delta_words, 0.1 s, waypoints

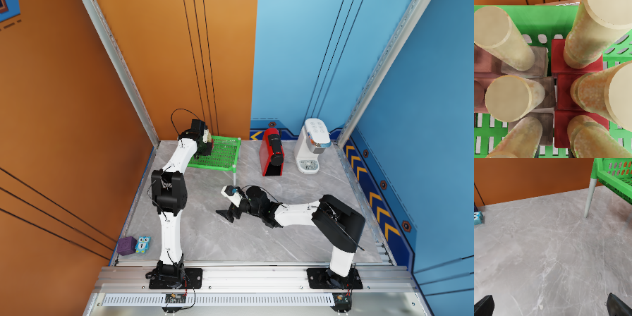R -65 770 392, -88 34 33, 35 0 94, 94. L -171 756 674, 7 86 50, 99 1 -14, 24. Camera 892, 0 77 64, 100 1 0

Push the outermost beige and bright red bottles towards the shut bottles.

R right 0 tipnear 1 open 1 L right 0 tipaway 0 close 1
